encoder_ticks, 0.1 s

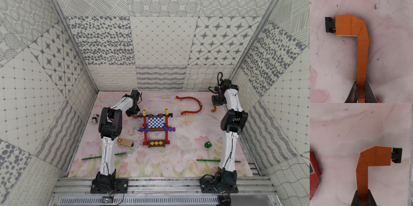R joints -13 150 148 -73 -3 -9, 547 -428 58, 26 -2 -97, -7 -100 0, 12. L joints -13 132 105 -51 -12 -43, 482 230 17, 23 14 -96, 52 -86 0, 12. Camera -118 57 881, 64 -1 -77, 0 -100 0
1897,3754,3736,1222,2014,1945,12,1898,3552,3238,1468,1915,1555,12

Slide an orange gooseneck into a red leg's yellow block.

1897,3734,3701,1243,2007,1950,0,1898,3554,3241,1465,1915,1557,0
